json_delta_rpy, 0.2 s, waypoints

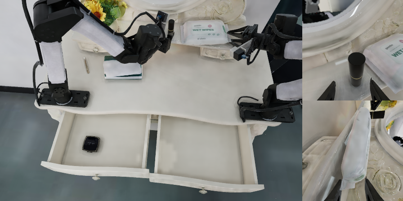R 270 -254 281, 48 81 -33, 20 26 94, 34. L 270 7 288, 87 -42 -25, -44 -90 -1, 53. Camera -384 0 908, 47 6 -88, 9 -100 -1

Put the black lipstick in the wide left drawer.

{"right": {"position": {"x": -3.9, "y": -1.8, "z": -6.7}, "rotation": {"roll": -0.5, "pitch": 0.9, "yaw": 0.0}, "grip": 0.38}, "left": {"position": {"x": 20.1, "y": -15.3, "z": -0.8}, "rotation": {"roll": -0.3, "pitch": -0.1, "yaw": -1.2}}}
